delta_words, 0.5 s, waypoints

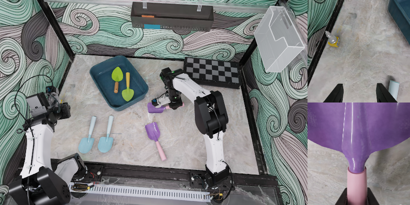R 117 831 458, 11 99 -3, -16 5 99, 23. L -425 739 393, -12 75 65, 98 0 19, 45. Camera 893, 1 87 50, 100 -1 0

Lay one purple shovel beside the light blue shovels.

R left 117 up 1 near 47 ccw 38 tipleft 2 close 23 L open 1
